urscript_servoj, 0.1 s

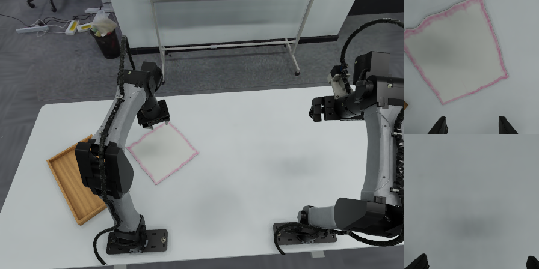R joints -13 76 98 -84 -5 -11, 273 -328 318, 48 -2 -88, -2 -100 1, 93. L joints -13 103 102 -81 2 -27, 350 195 200, 13 -6 -99, 24 -97 9, 50. Camera -150 46 891, 54 0 -84, -5 -100 -3
servoj([-0.2285, 1.3339, 1.7188, -1.4657, -0.0931, -0.1847]) # right
rq_move(0) # right
servoj([-0.2187, 1.8048, 1.7873, -1.4150, 0.0363, -0.4742]) # left
rq_move(118) # left

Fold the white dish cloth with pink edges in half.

servoj([-0.2750, 1.9447, 1.8669, -1.4308, 0.0179, -0.6613]) # left
rq_move(146) # left
